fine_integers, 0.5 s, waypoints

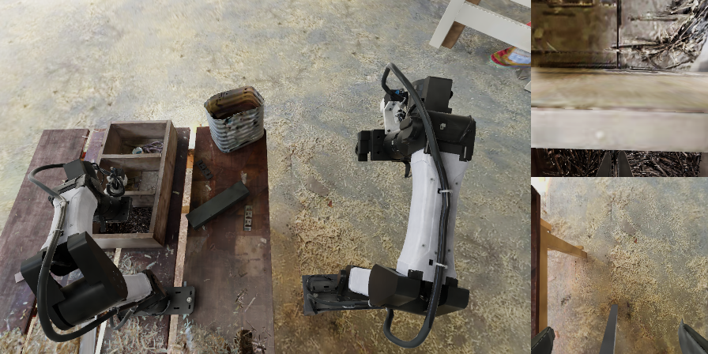R 279 -308 301, 48 0 -88, -2 -100 -1, 92. L 230 368 66, 19 1 -98, 0 -100 -1, 3. Camera -90 -29 866, 47 -2 -88, -4 -100 0
27874,-30779,30114,-30382,278,-7741,9180,23036,36800,6594,-31152,64,-2978,346

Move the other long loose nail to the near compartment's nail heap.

27892,-30778,30143,-30377,274,-7765,9180,23138,36516,4525,-31306,170,-2998,0
